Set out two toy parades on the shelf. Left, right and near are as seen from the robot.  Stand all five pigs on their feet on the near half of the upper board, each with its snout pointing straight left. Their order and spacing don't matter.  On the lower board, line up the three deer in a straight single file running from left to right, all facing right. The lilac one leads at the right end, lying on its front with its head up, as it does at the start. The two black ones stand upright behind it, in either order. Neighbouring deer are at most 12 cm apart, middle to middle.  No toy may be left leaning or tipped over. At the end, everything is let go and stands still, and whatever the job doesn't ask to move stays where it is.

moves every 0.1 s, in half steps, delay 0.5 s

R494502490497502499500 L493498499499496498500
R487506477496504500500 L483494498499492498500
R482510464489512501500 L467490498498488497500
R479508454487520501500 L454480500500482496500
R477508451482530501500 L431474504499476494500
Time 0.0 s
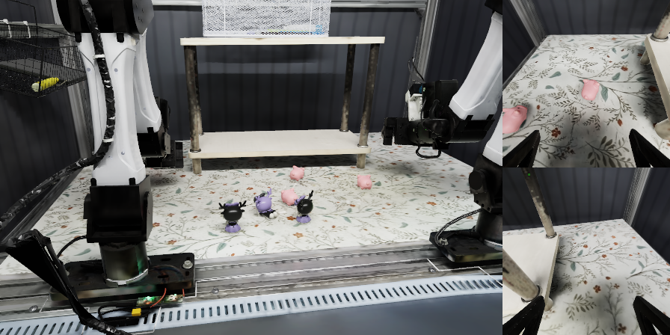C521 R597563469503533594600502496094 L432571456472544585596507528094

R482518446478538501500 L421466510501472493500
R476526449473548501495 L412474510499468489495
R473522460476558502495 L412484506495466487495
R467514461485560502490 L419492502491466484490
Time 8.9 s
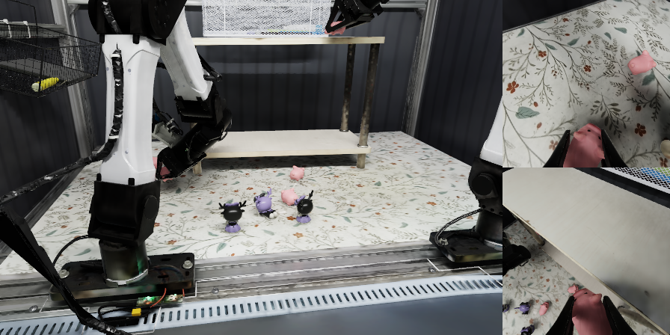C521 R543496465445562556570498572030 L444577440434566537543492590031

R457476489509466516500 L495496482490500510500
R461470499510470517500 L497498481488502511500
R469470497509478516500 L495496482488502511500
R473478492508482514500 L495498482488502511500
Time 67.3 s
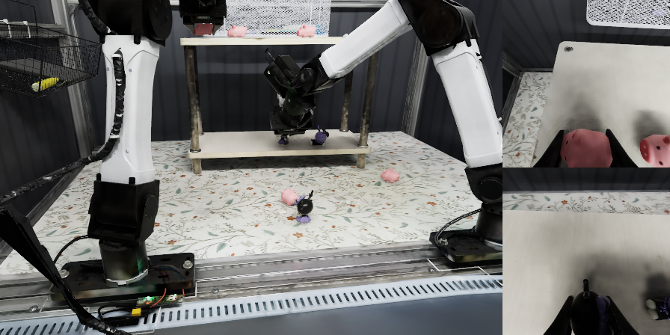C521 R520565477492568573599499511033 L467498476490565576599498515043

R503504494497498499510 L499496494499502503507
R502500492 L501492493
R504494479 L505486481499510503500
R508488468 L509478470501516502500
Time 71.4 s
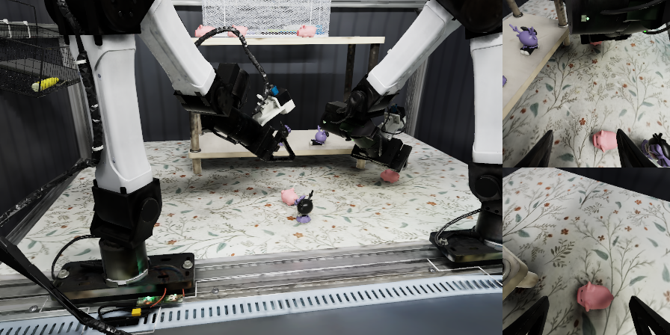C521 R585578454561562550563501422085 L519561433579554529536499407067

R520500487495502487500 L506540465494522494500
R520500487496502489500 L503532469494518494500
R517502489494502490500 L503530473494516494500
R511502491496500493500 L503532473494514497500
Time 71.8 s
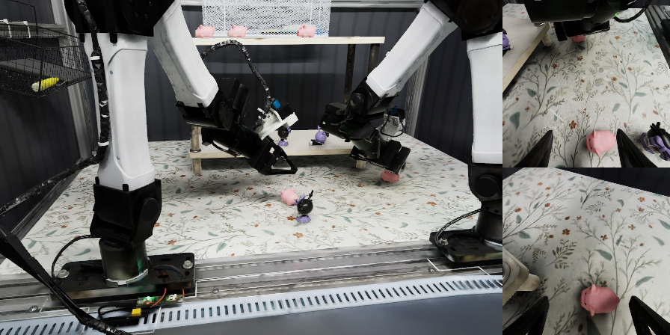C521 R585578455560562551562504422085 L522567430583552520523501403067

R506500494 L503536473492512498500
L503536473492512498500
L502532474492510498500
L501526477492510498500
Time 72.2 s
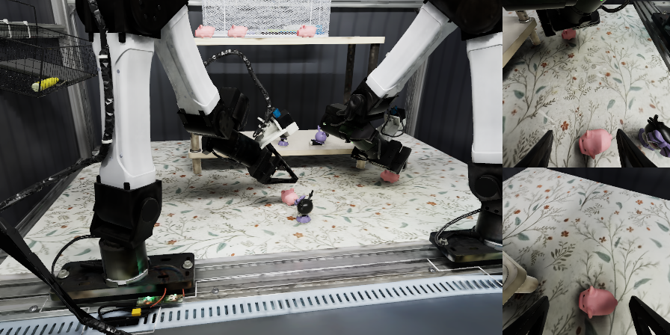C521 R587578454563560550562501421085 L522570427585551516518502402067

L501522477491510496500
L502522478491510496500
L501522477489510497500
L500524475489510497500
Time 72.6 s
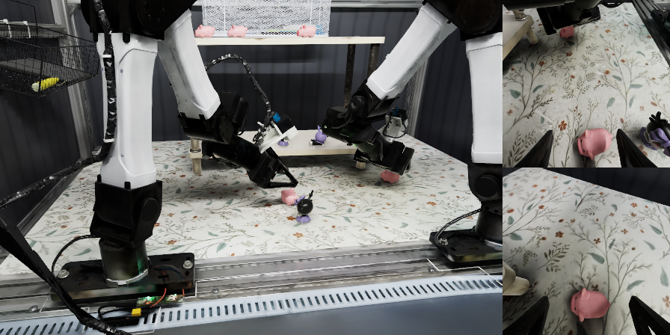C521 R588579453564559549562499421085 L522572427585551516518502402067

L499518478490508499500
L500510484495506498500
L501502493
L500502496
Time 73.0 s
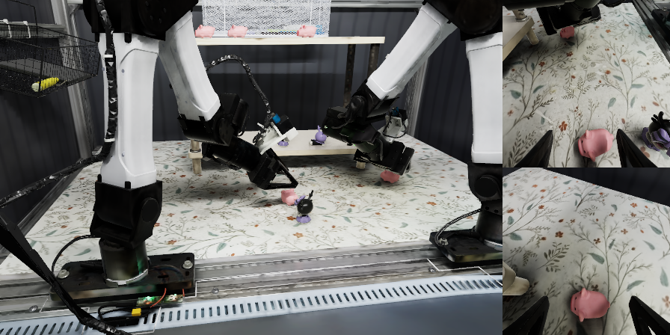C521 R588579453564559549562499421085 L522572427585550516517502401067

hold
hold
hold
hold
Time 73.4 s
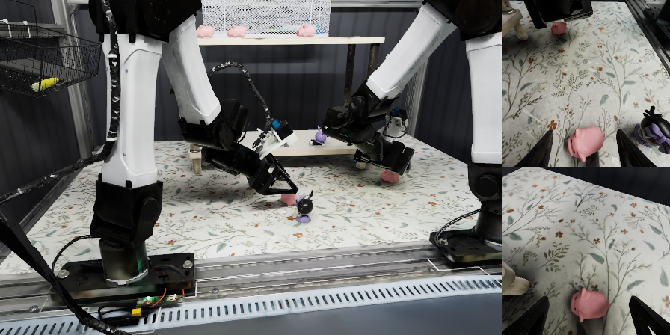C521 R588579453564559549562499421085 L523574424586549511513499401067

R503514505 L503518501
R507530508 L508534502
R508542510500502500500 L512542505
R508548510 L514538508
R504546507 L513520511506498499500
R502538503 L510508513506496499500
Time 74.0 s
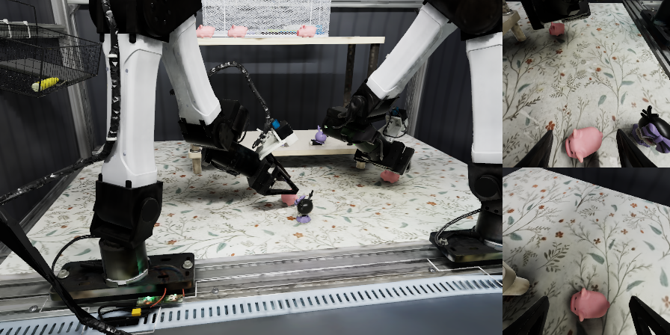C521 R588579453564559550562500422085 L523576424586550510513498401067

R502528503500502500495 L507502512506496499500
R501524502498502501495 L506502510504496500500
R503522501497502499490 L505502509
R503522498496502497490 L504502507
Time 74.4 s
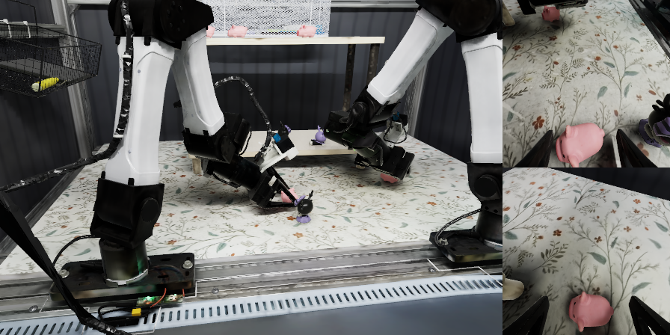C521 R589583454564559550561500421085 L524583423586551508512495401067

R503522498496502497490 L504500507503496501495
R503520498496502497490 L504500507503494501495
R503516498497500499490 L504500507503496501490
R503516498497502499490 L501500506501496502490
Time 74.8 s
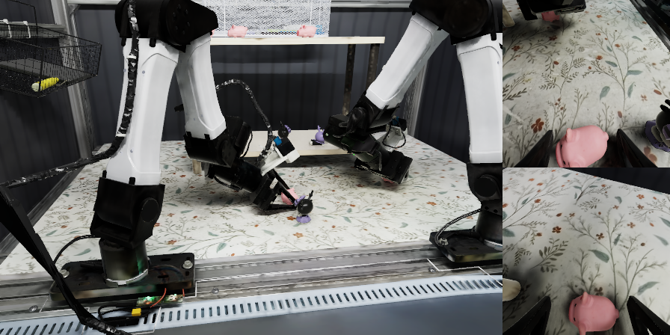C521 R588585455563559550561501421075 L524584424586550509512497401067

R503514498497502499490 L499500507501496502490
R502510499497500499490 L499500507501496502490
R500502500500500500490 L500498504500498500490
R498498501501500502490 L501498502500500500490
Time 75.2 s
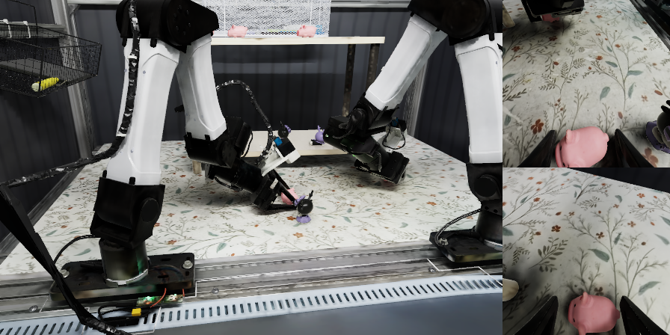C521 R588586455564559550561501421062 L524584424586550509512498401060

R498482501500498500490 L501482502500498500490
R498466501500498500490 L502468503501496502490
R497438502499494503495 L505440513498488505495
R494410506499488503495 L507414521499482507495
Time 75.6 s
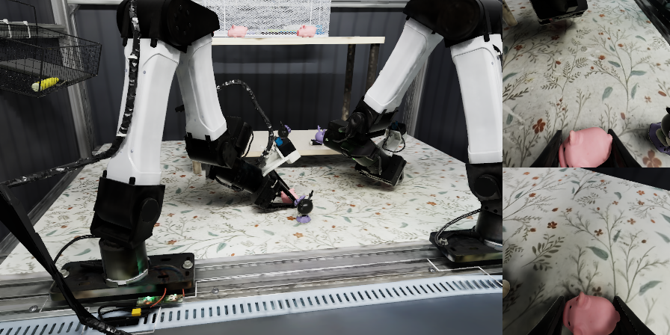C521 R589587454564559549561499421048 L524584425586550511514498401044

R489382509500480504495 L512386539500470512495
R486370508496472505505 L513374552496460514505
R482364501493464504500 L509370554491452516500
R478358498490460503500 L502372554486448517500
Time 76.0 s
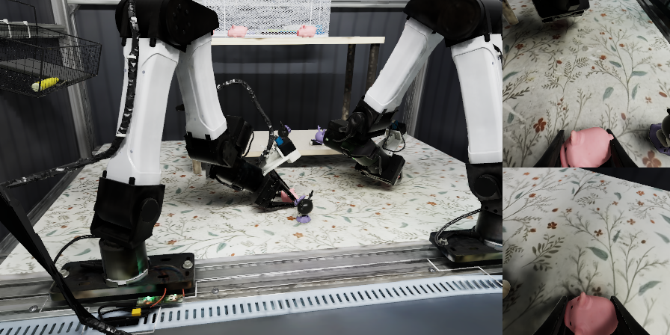C521 R589586454564559549561498421045 L524582424585552512516497401044

R475358491489458501500 L490374544485444518500
R471360489488456500500 L485372538484442516500
R468362483487454498500 L474368528486442512500
R466364480487454498500 L468362525487442510500
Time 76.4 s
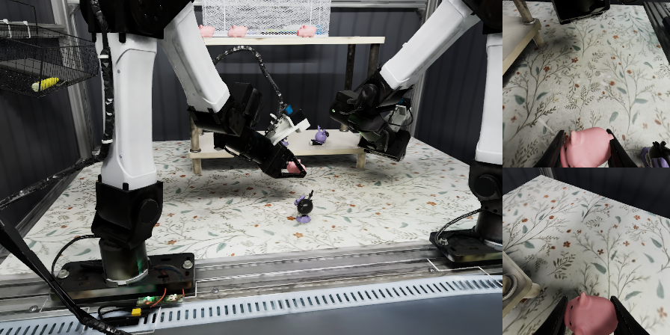C521 R588566455558559556569502428045 L529562432580554526530501405044

R457364480489452497500 L460358522491442505500
R453364481492450498500 L453356522493442504500
R448366488494448497500 L447358527498442501500
R443368495495446498500 L442360532500442500500
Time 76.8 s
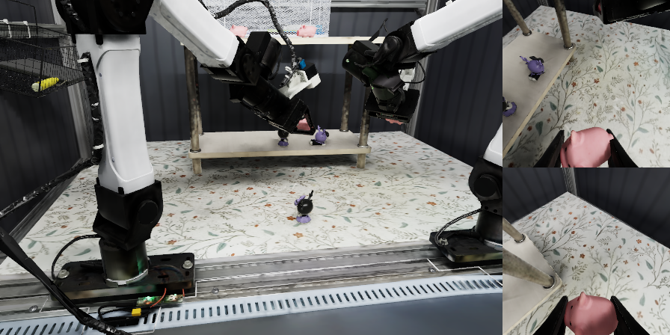C521 R586541455545560566582502443045 L531539441567560543555499416044

R434372514497444499500 L440378549502440499500
R426382532497442499500 L441398562502440499500
R416406558498440497500 L439424580504442500500
R411420574500438496500 L437434592508442498500
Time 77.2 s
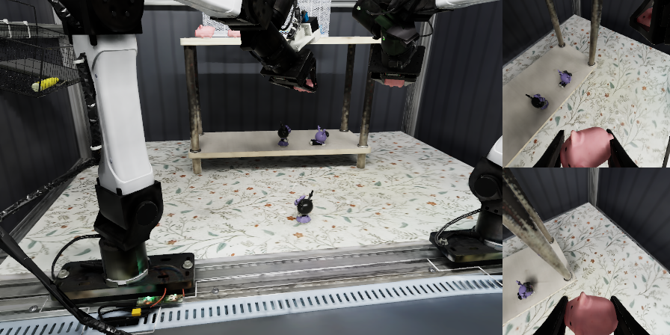C521 R580519454531561573592500461045 L527515446555560559574498433044

R420440579502444499500 L439452596509450500500
R426450573505450502500 L443460595509460500500
R433456565507458505500 L451470584509470500500
R444456547511466508500 L463476557507478501500
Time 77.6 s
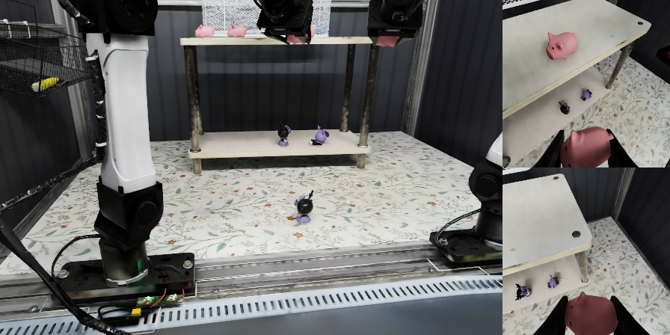C521 R570501461513561578599499484045 L522496456540555573589497454044

R450460542513476511500 L470484544505486502500
R459462537513482511500 L474486540505490502500
R461462537516486512500 L477488540504494500500
R467462535516488512500 L476492536503494501500
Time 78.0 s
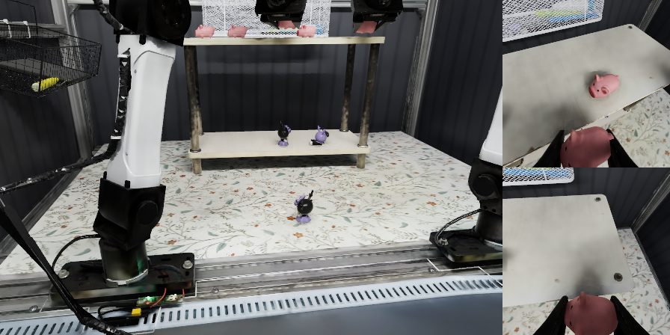C521 R563499473501564577600495502045 L517492471526552581596497471044

R472466527514490513500 L481496527
R474466523514490513500 L488496516
R475464521516492512500 L490494510
R476468515516492512500 L491498509
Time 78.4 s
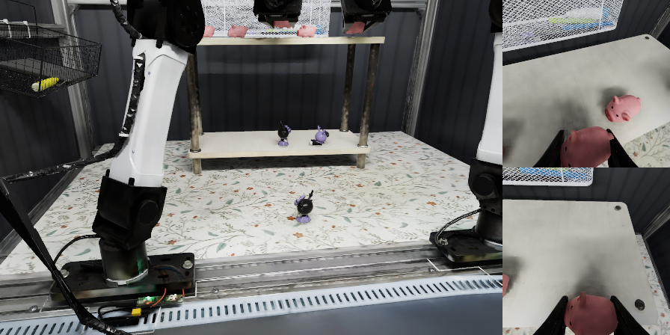C521 R559499477498564577600495507045 L515492476523551583597498475044

R477474513514492513500 L491504509
R479480512513492511500 L490504508
R482482508513492511500 L490492506506502499500
R482482505510492510500 L488484502508502498500
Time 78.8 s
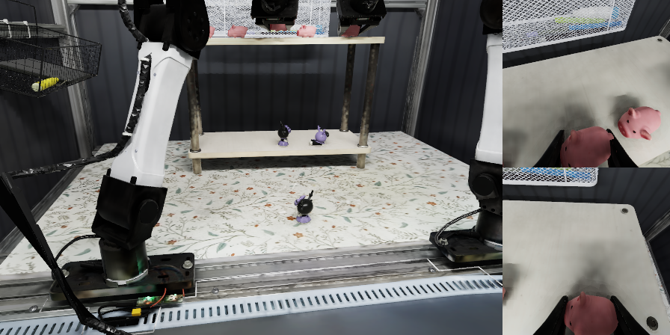C521 R558500480497564577600495508045 L514494479521552583597498476043

R486482499509492509500 L485484497506500499500
R486482496507492508500 L484484495
R486482496507492508500 L483484494
R488482495506492506500 L483484494
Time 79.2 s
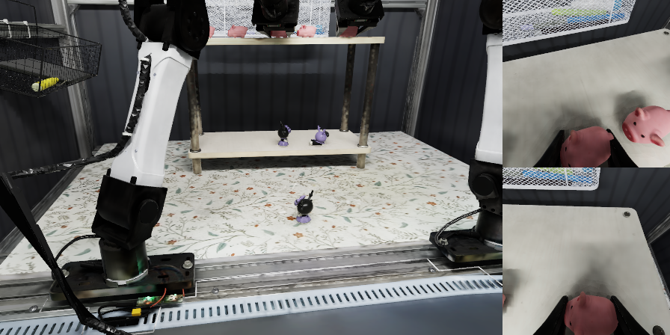C521 R557501482496562578600496508045 L515497481521552582597498476043

R488482495506492506500 L483484494
R488482495504492507500 L483484494
R490482494504494507500 L483486494
R494484497505496504500 L485486494
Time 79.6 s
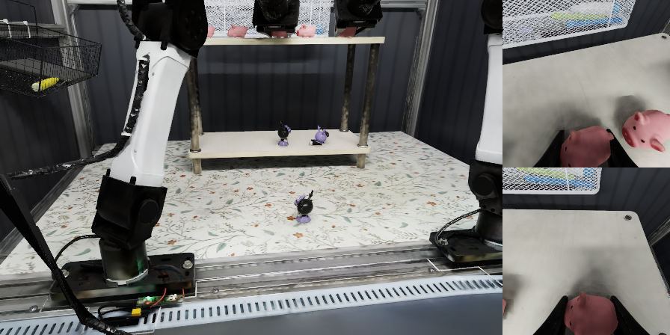C521 R557501482496561579600497508045 L515497481522551583597497476043

R498484497505498504500 L492486493
R500484500506500503500 L500486496
R501484502 L503488496
R502488503 L503492498
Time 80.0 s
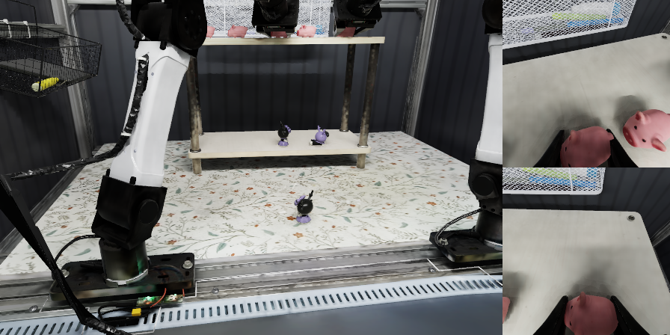C521 R556501482493561579599498511045 L514497481521551583597498476043

R500494504 L503492498
R501498502 L502492499
L502492499
L500494500
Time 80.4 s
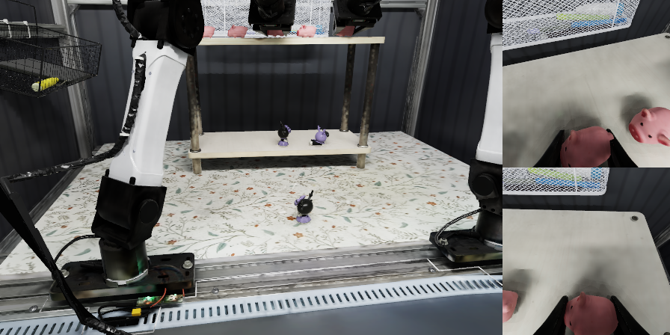C521 R555500481491560580599499512044 L513497481521551583597498477043

L503494501
L501496502
L501496502
L501496502
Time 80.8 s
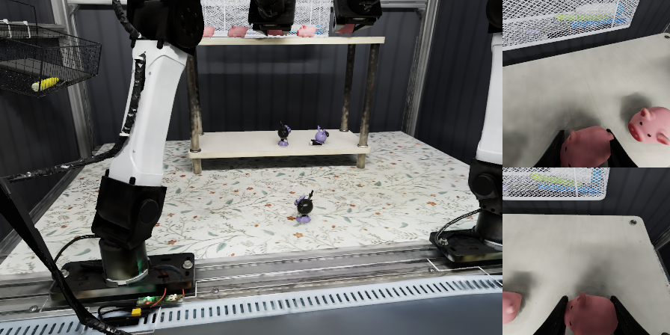C521 R555499481490559580599500512044 L512496481521551583597498476043

L501496502
L501496502
L501496502
L501496502
L501496502
L501496502
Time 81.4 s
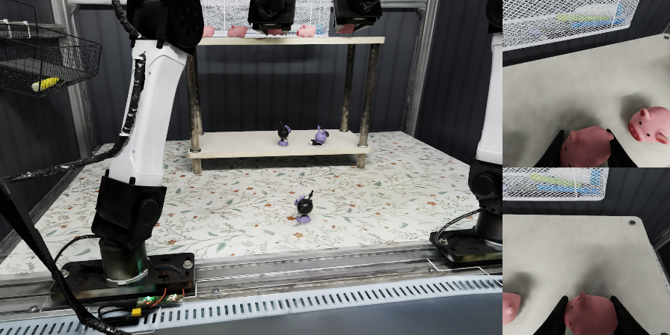C521 R555499482491559581599500512044 L512496481521551583597498476043

hold
hold
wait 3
R499508498498498501500
R497518499
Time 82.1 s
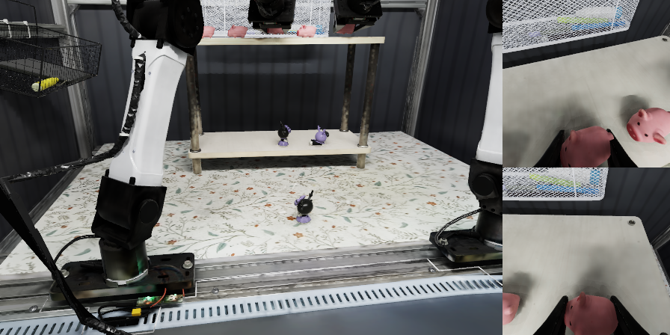C521 R555499482491559581599499511044 L512495481521550584597498476043

R497516499
R496508500
R494500501500498500514
R495500503500498500512
R497498502500498500519
R497496502500498500512
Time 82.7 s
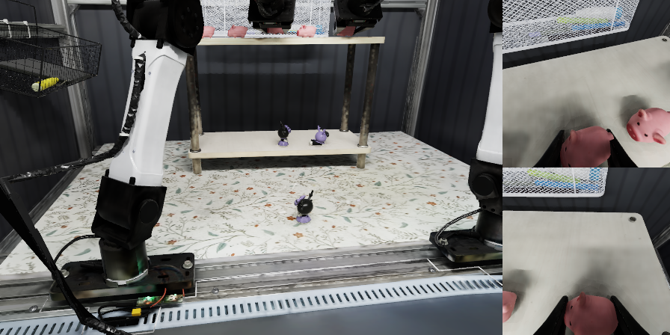C521 R556501481491559580599499511044 L512495481521550584597498476043

R496488500500494500507
R496478497500492500500
R497464490498484501500
R500454484497476499500
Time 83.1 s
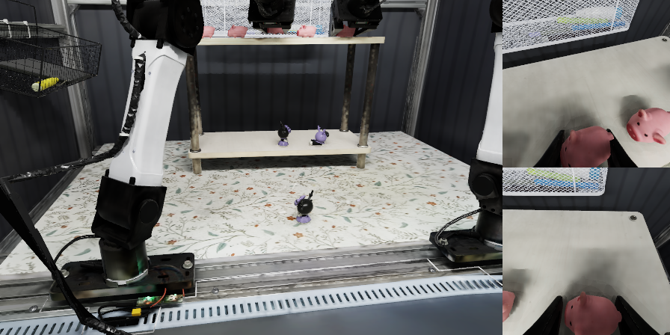C521 R556501481491559580599499511061 L512495481521550584597498476043

R501460472496466497500
R497470461494456497500
R492484448491448496505
R486482437494442497505
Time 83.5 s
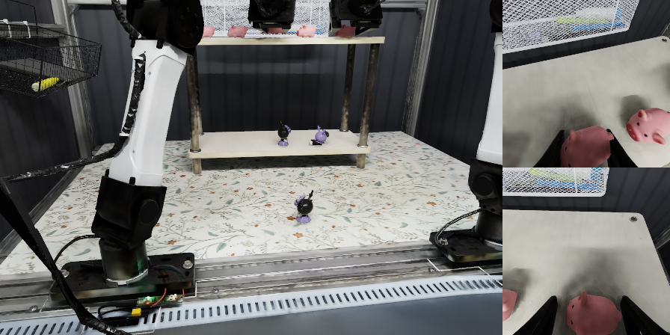C521 R556499481489558581599499514067 L513495481521550584597498476043

R478490428496438497507
R474500421496436497505
R469526414494436497507
R463546413491436496505
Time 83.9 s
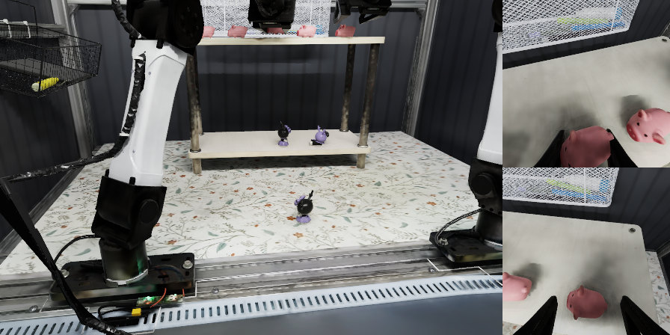C521 R558493478478559577596499528069 L513495481521550584597498476043

R460562415491438496500
R461564417492440498500
R466550434496452500500
R464544440499456503500
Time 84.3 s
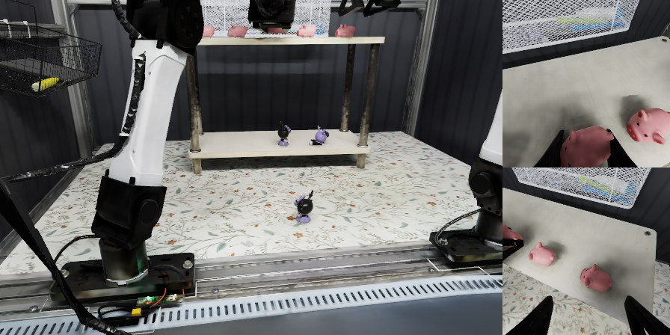C521 R557490468459559570586498552078 L513495481521550584597498476043

R463546441502456503500
R462550439500456504500
R461552437500456504500
R456554437500456504500
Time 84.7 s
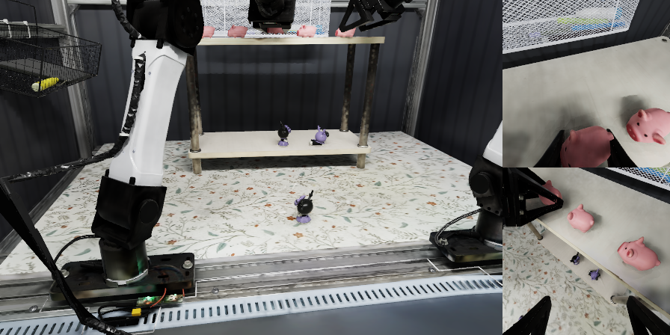C521 R554501455445563554569499572080 L513495481521550584597498476043

R454558434500456504500
R455562436500456504500
R456562437501456506500
R456562437501458506500
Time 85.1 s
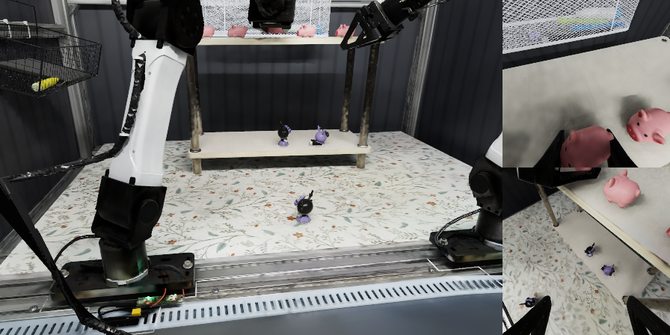C521 R552509447437564545557499582080 L513495481521550584597498476043

R466538455499468507500
R466538455499468507500
R463544454499466507500
R459564438496460505500
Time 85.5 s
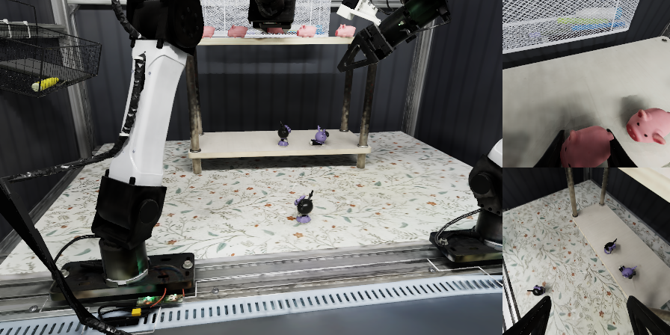C521 R547520437430564532541498591080 L513495481521550584597498476043

R468548451496468505500
R469544453496466505500
R467548452497464506500
R463564441496460505500
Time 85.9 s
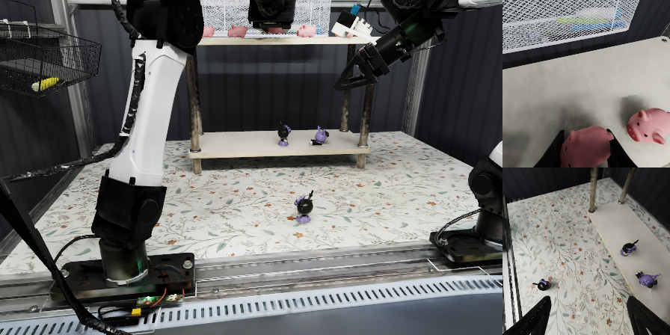C521 R543528432426563524528497596080 L513495481521550584597498476043

R461578434493456504500
R461580437493454504500
R465568446493458504500
R466568443493454504500
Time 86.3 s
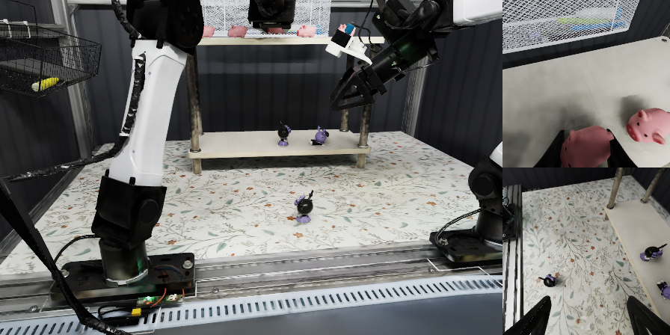C521 R540536426423562514515496599080 L513495481521550584597498476043

R467568441492450507500
R473556447491458505500
R477556446489454504500
R476552445490450506500
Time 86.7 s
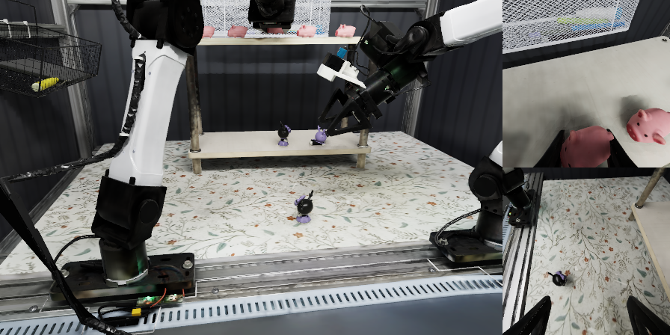C521 R534549417422563498494496600080 L513495481521550584597498476043

R483540452489460504500
R484534454490456506500
R483520457490454508500
R485518460487460505500
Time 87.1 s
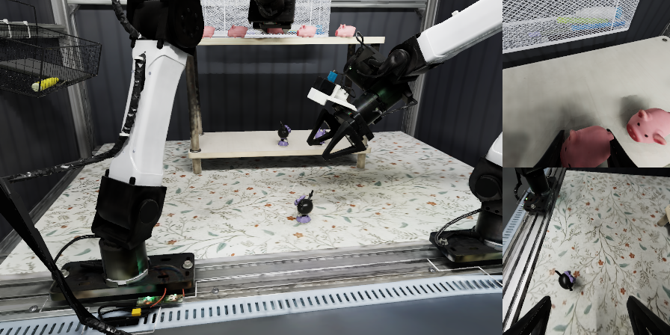C521 R531557413424563485477495597080 L513495481521550584597498476043

R492522456483460503500
R498520455483462503500
R497518458482464501500
R500516459481472499500
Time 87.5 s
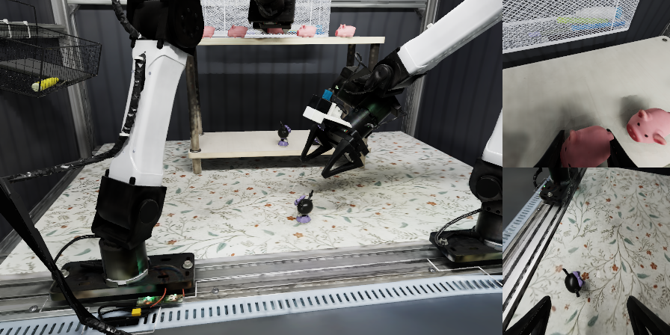C521 R528564409428563472459494591080 L513495481521550584597498476043

R503514460479480500500
R504514461478486498500
R503516464478488498500
R501518465477488496500
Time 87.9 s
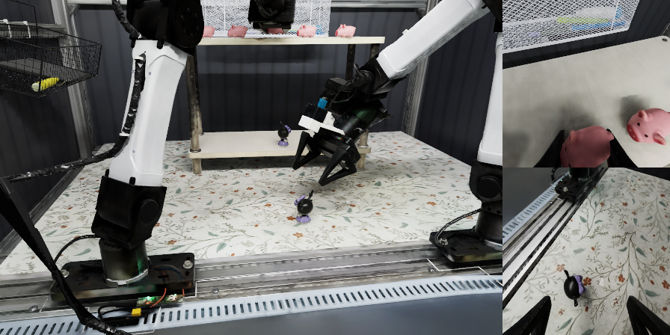C521 R526568408433563461445492583080 L513495481521550584597498476043

R502514467477490496500
R501508470477492496500
R501500472478494498500
R501498472478496498500
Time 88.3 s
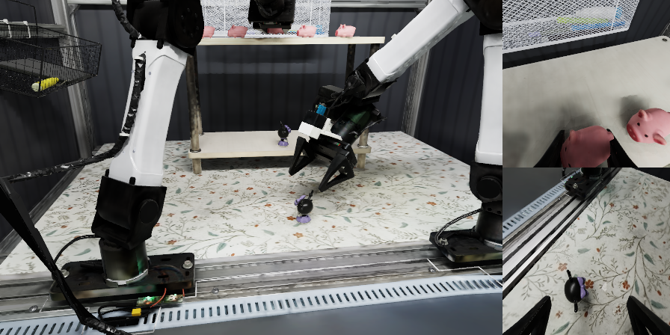C521 R526570406435563457439491578080 L513495481521550584597498476043

R502500474477496496500
R502500474477496496500
R503500476480498497500
R505498481485498497500
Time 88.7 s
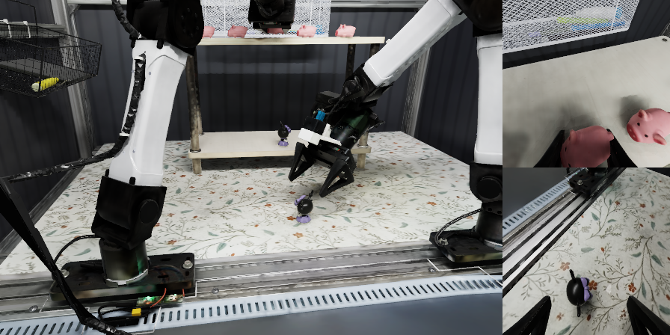C521 R526572406436563455437491577080 L513495481521550584597498476043

R506496485490500499500
R504500491494500497500
R503502496
hold
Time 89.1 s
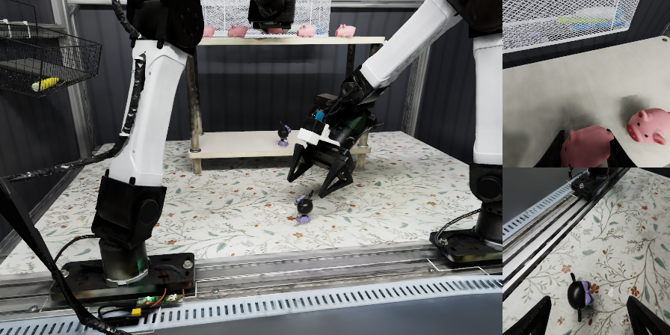C521 R525572404437560451436495577080 L513495481521550584597498476043

hold
hold
hold
R496522497 L496508497500496500500
